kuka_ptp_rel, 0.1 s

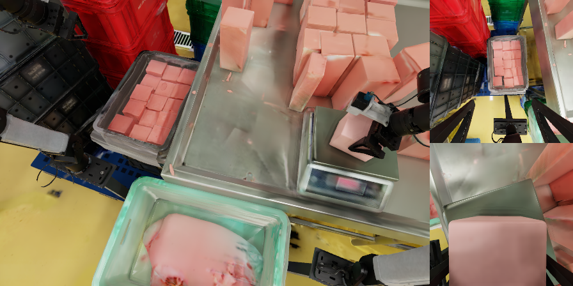R joints 9 99 92 -75 -23 -70, 330 -322 152, 6 41 -91, 99 -16 -1, 94. L joints 14 76 98 -84 6 11, 270 490 278, 48 2 -88, 2 -100 -1, 94. Camera -81 -73 705, 40 16 -90, 37 -93 0

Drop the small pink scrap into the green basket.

R: GRIP(94.6)
L: GRIP(94.6)
